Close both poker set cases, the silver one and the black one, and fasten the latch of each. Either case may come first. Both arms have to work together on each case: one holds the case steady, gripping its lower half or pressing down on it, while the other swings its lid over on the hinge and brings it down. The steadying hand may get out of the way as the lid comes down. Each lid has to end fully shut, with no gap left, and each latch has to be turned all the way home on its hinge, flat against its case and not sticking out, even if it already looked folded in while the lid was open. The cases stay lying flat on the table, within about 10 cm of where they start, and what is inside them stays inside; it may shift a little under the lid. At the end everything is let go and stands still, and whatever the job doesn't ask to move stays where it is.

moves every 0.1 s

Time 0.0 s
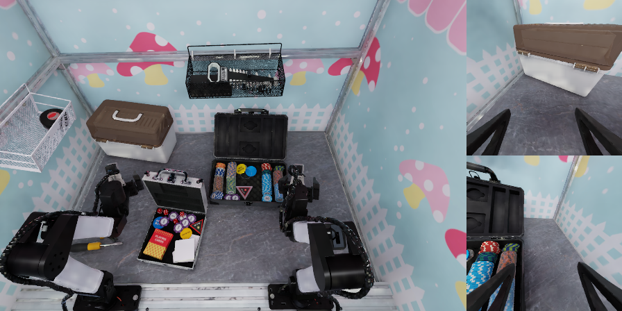C551 R563690377535525590593477471096 L389691381470526592595500531096

R495498499499497500500 L501500496498501498462
R491496497499495500500 L503500492496502497462
R480490494497488499500 L506500483492505492460
R471484491496483499500 L508502475488507489462
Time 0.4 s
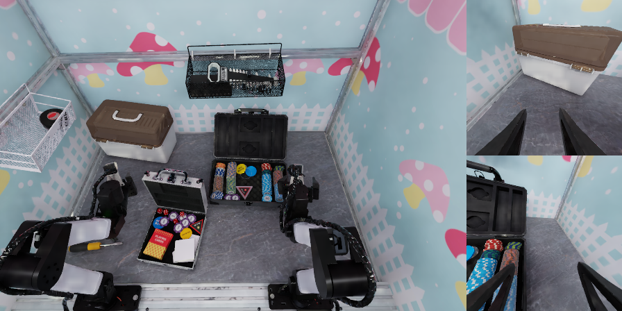C551 R561688376531527591594477475096 L391688379474528592596497528040

R461483489494478498500 L510508467482509486460
R456488488492475498500 L512517462478510485470
R454491488490473497500 L513524460474511484485
R454489489490473497500 L515524460473512483500
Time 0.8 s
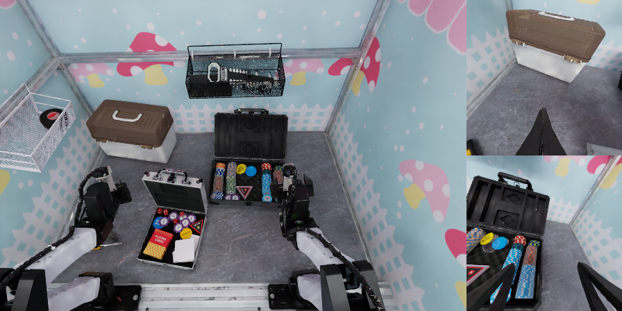C551 R551683373512530595597475495096 L392686371485540590597489521000

R452487488490473498500 L516520460474513482500
R450488486490473498500 L518515460475513482500
R464494489492480498500 L516513470480510486500
R464496487493480498495 L517511470481510486500
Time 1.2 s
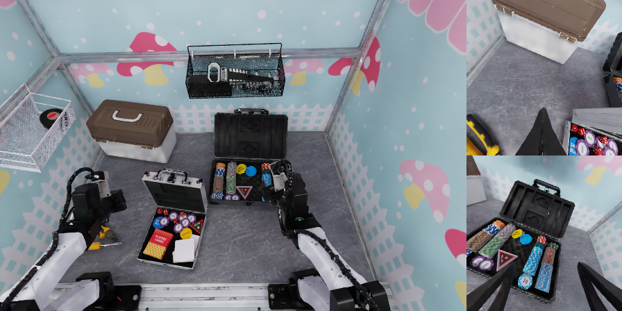C551 R537679370488538592594474523095 L396689360503560580596477514000

R462496486493480498495 L516509468481510486500
R465491489496482499500 L512504473486508488500
R462485489497481500500 L514500472486509488500
R460485487496480499500 L516502469485511487500
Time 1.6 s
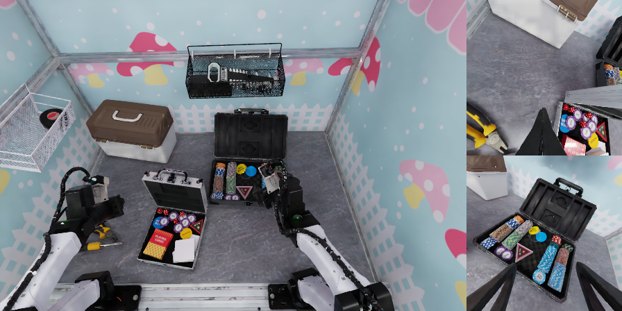C551 R527679367473545585587474541092 L398691353516570569594467512000

R465486489497483500500 L514501473487509489500
R463487488497482499495 L516504471487510488500
R461490486495481499495 L519507467486512487500
R466491488496483499500 L516505472488510489500
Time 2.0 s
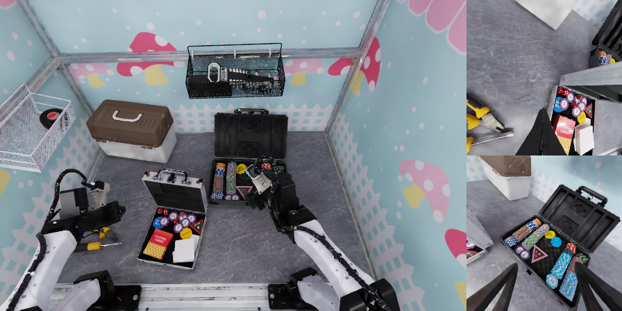C551 R515676364459549577578476557087 L401693345529576558590458511000

R464489487496482500500 L519506471487511488500
R462489486495481499500 L521509469486512486500
R465490487496483500500 L517507473488510488500
R463488486496481500495 L518507470488510487500
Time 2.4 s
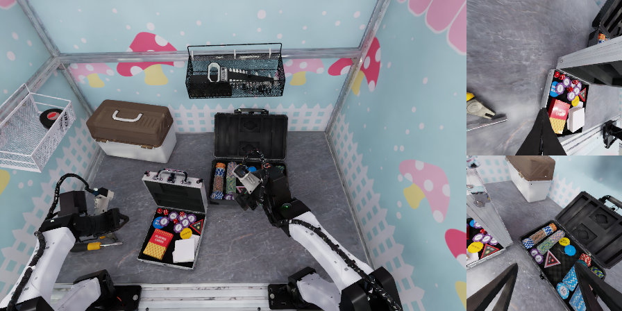C551 R504674362447553567567478571086 L404696338541579546586450509000

R462489484495480500495 L520507468487511486500
R466489487496483500500 L518507472489509488500
R465488486496482500500 L519508470488510487500
R467490485496483500500 L519508469488510487500
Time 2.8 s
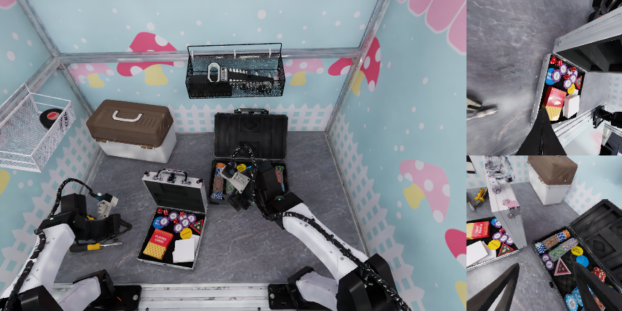C551 R494673359438556554554481582083 L408699332552578535582443508000

R467489486496482500500 L518510468487509486500
R477491488497487500500 L516507474490507489500
R481492489498489500500 L516505474491506489500
R483492489498490500500 L515503476491506490500
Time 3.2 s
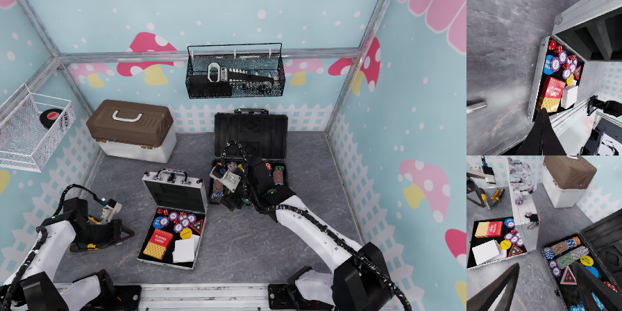C551 R487672357433559545544483588083 L410702327559577525578438508000

R482492490498490501500 L515505475490506489500
R484491492498491501500 L514504477490505490500
R486492492498492501500 L513502479491504490500
R488492493499494501500 L512500482493503491500
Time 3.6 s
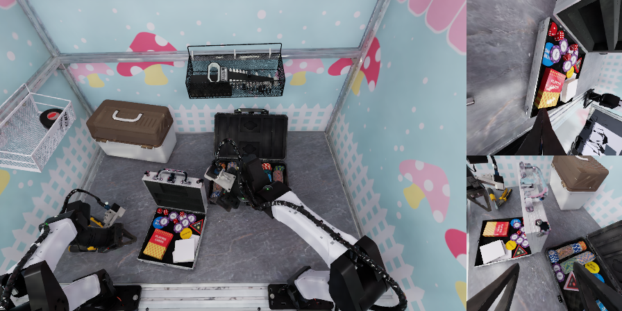C551 R483671355430560539538485591083 L412704323564575518575434508000

R490492494499495501500 L511500482493503492500
R492493494499495501500 L511500482492503492500
R492492496500495502500 L512500481492503491500
R493492496500496502500 L511499482492502492500
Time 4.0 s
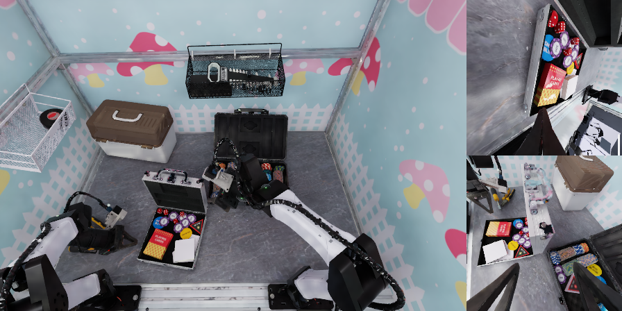C551 R482671355429560537536486592083 L413705321566574514573433508000

R494493496500496502500 L510498485494501492500
R494492496500497502500 L509496487495500493500
R494492496500497502500 L508496488495500494500
R495492497500497501500 L508496488494500494500
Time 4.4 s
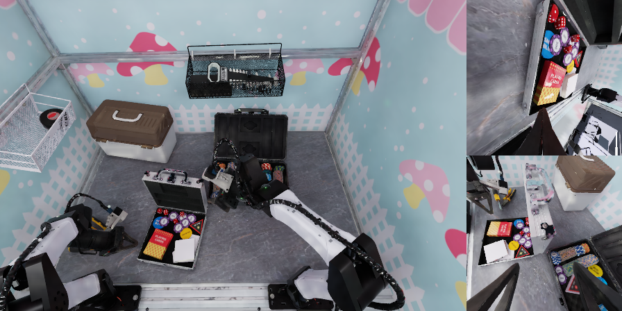C551 R482671354429560536535486592083 L413705320567573513573432508000

R495492497500497501500 L508496489495500494500
R495492497500497502500 L508496489495500494500
R495493497500497502500 L508496489495500494500
R495494497500497502500 L508496489495500494500
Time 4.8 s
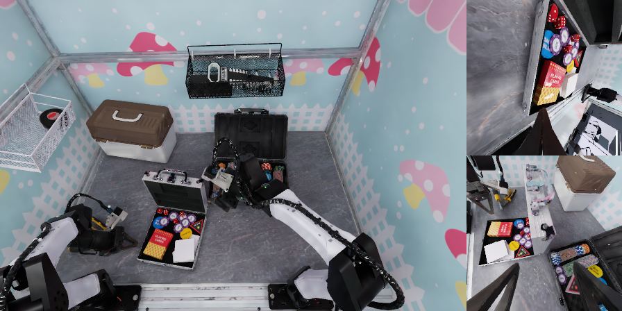C551 R481671354429560536535486593083 L413705320567573513572432508000

R496494497 L508496489495500494500
R496494497 L507497490495500495500
R496494497 L506497491495500496500
R496494497 L506497492495500496500
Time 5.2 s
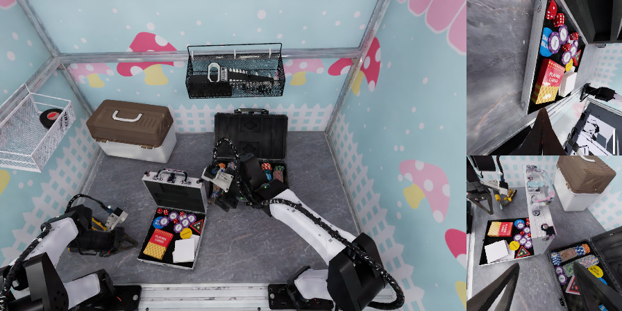C551 R481671354429560536535486593083 L414705320568572512572431509000

R496494498 L506497492495500496500
R496494497 L506498492496500496500
R496494497 L505497492496500496500
R496494497 L505497492496500496500
R496494498 L505497492496500496500
R496494497 L505497493496500496500
R496494498 L506497493496500496500
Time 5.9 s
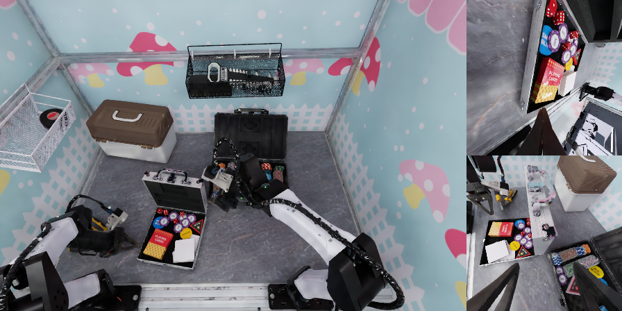C551 R481671354428560535534486593083 L414705319569572511571430509000

R497494498 L505498494497499497500
R497494498 L504498495497500497500
R497494498 L504498495497500498500
R497494499 L504498495497500498500
R497494498 L503498495498500498500
R497495499 L503498496498499498500
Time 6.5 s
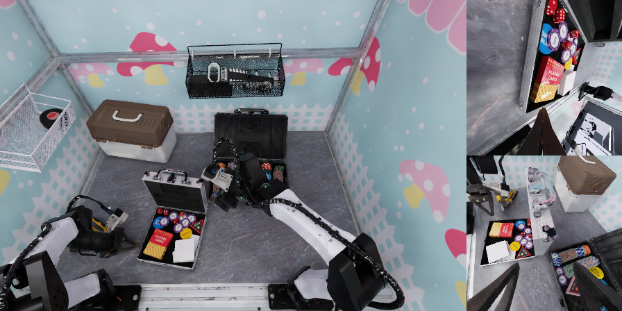C551 R481670354428560535534486593083 L414705319569571511571430510000

R498496499 L504498495498500498500
R498496499 L503498495498500498500
R494497500 L503501495498500498500
R491498501 L504505495498500498500
R483501504 L503514495498500498500
R478504508501501501500 L502520497
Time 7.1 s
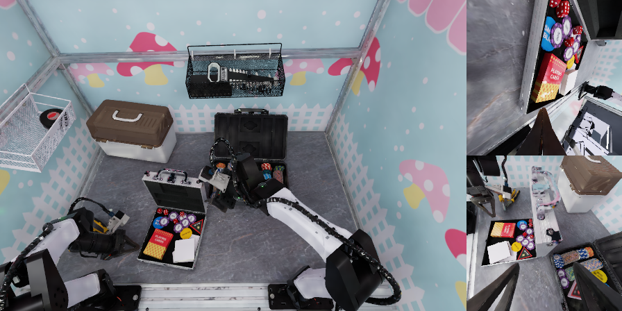C551 R479671354428560533532487594083 L415706318570571510570429511000

R476505512 L500523499
R476505515502503501500 L498523502
R479503516503504502488 L497520504
R480502516503504502488 L496518504
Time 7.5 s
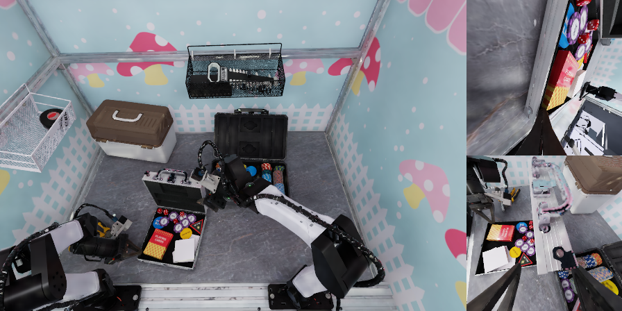C551 R471676356428562531531488594074 L416714316572569508567427513000

R486500513503503502481 L496514504503500501500
R490498511503503502486 L493513503503501504500
R494494508503503502483 L492512503503501506500
R495493504503502502490 L491512502502502507500
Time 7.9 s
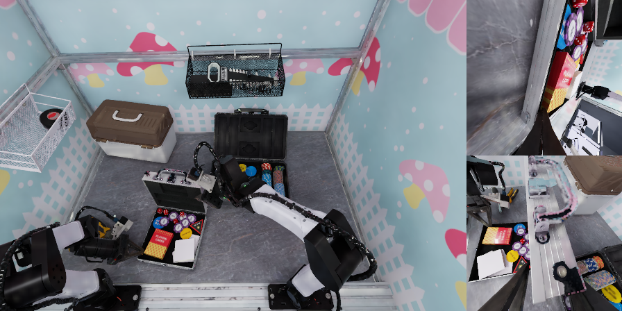C551 R468678357428561532531487594051 L417714317575565510564424513000

R496494496506499500493 L491511502501502507500
R496495489509497498500 L490511502501502508500
R496498477515492496500 L490511502501501508500
R496500465518488494500 L490511502501501508500
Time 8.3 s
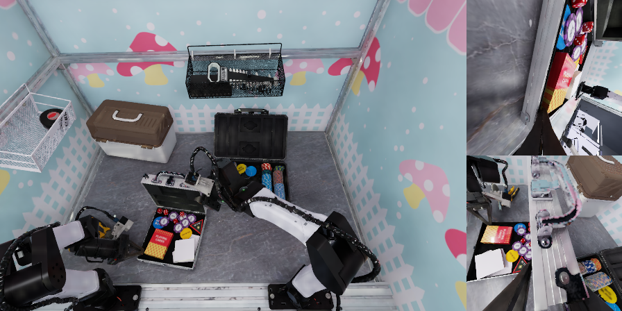C551 R467678353428561534527479594047 L417714317576564510563424513000

R495504459521485493500 L490511502501502508500
R494508461522485492500 L490511502501501508500
R494513466524487491504 L490511502501501508500
R495515470524488491500 L490511502501501508500
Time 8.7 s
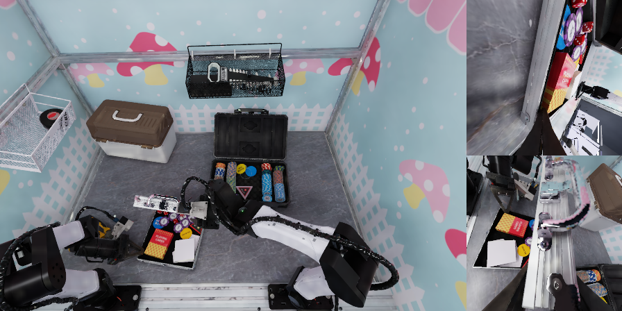C551 R463681338427561532506460591049 L417714317576564510563423513000

R495517474525489491506 L490511502501501508500
R496516479526490492500 L490511501501502508500
R495516483527491493506 L490510501501501508500
R494514488528491494500 L490510501501501508500
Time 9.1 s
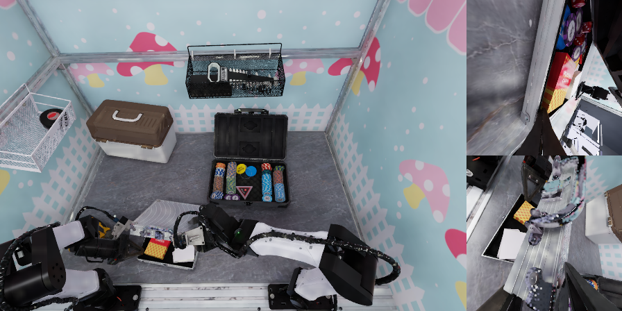C551 R462691326430564531485443581057 L417714317576564510563423513000

R493514492527491495506 L490506501501501508500
R491515495527491495500 L489501501501502508500
R491515498526491495506 L487492502500502508500
R491514500525491496500 L485482503500502507500
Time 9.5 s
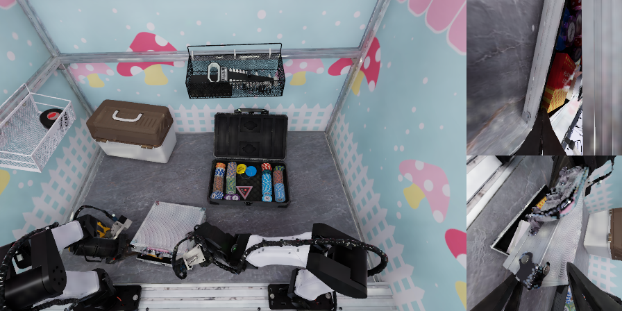C551 R460701320432565534466431564064 L415714318573567511567426511000

R495508503522494499506 L483472503499501505500
R497502505518496502500 L484465500498501502500
R495492507514498506500 L492473494496502499500
R502493506509500505500 L495474491495503498500
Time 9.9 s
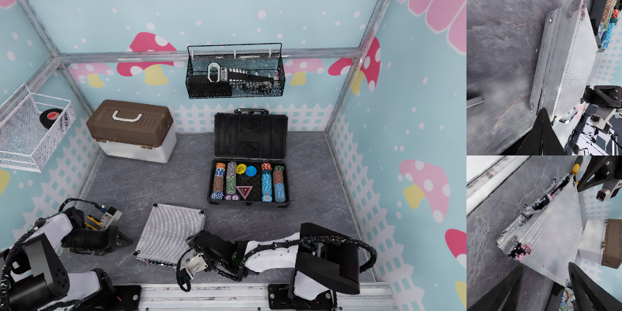C551 R461705319432563538459424551068 L408706322569571514571430510000

R508495505506501505500 L496475489494503497500
R511497504505502504500 L494475492495502497500
R515497503504502503505 L497480492495502497500
R515495503503502503505 L502486490495502497500
